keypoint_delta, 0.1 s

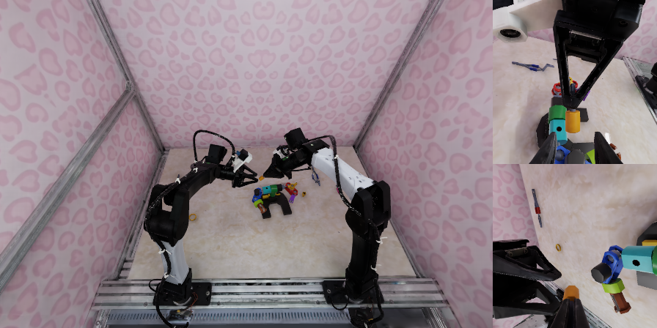R 75 666 521, -72 69 6, 68 72 -12, 5. L 25 675 512, 96 29 -1, 6 -23 -97, 35. Camera 872, -1 75 66, 100 1 0

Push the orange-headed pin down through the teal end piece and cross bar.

R500499500503505499497497500 L514500500499506508498502500
